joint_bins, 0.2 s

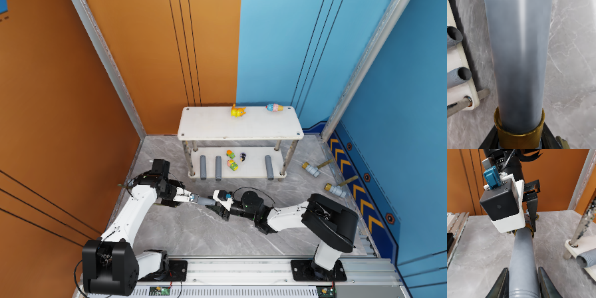R joints 57 101 39 55 -16 -8, 216 117 161, 28 95 -13, 96 -27 9, 33. L joints -3 72 54 -54 18 102, 257 235 133, 27 -33 -90, -90 25 -36, 40. Camera -124 53 893, 65 1 -76, 0 -100 -1

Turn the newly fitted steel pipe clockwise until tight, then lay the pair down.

127 127 129 126 128 212 75 128 128 128 128 128 128 0
